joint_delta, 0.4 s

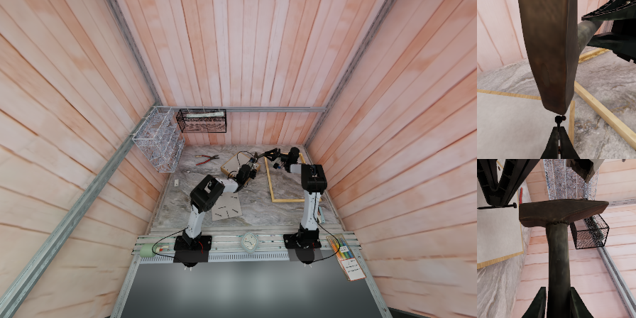R joints -1 131 80 57 -76 -79, 511 -149 166, 26 97 2, 11 -5 99, 21. L joints -41 119 67 35 -9 -3, 446 -59 111, 81 -51 -31, -53 -85 0, 1. Camera -114 66 878, 63 -2 -77, -2 -100 1

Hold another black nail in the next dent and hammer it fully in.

R510473471520502499479 L500534489519502495499
